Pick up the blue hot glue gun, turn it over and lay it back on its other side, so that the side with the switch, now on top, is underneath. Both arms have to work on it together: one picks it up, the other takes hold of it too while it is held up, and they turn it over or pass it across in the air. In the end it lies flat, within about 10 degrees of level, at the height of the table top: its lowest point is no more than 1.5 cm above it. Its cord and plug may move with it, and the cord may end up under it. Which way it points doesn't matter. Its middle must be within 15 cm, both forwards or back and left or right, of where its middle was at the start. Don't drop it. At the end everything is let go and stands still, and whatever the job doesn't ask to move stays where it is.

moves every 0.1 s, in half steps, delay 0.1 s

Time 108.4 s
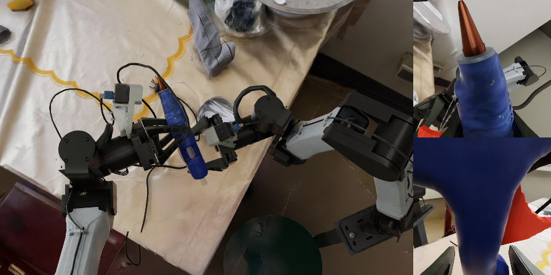C573 R485728307406499466466486593058 L493703307593499538521418447050

R502502496501498498460
R502502496500498500460
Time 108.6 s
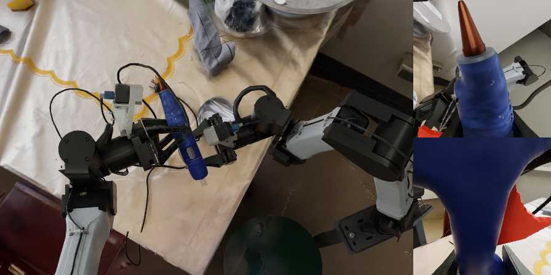C573 R485728307406499466466486593050 L493703307593499537521418447050

R502502496500498500460
R502502496
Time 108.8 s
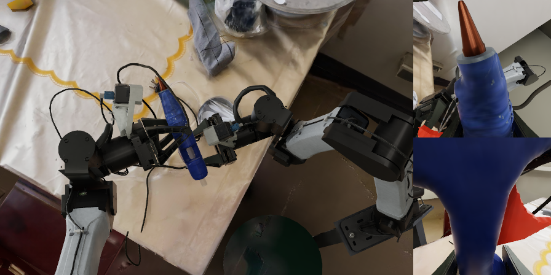C573 R485728307406499466466486593050 L493703307593499537521418447050

R502502496
R502502496
R502502496
R502502496 L500500500500500500521
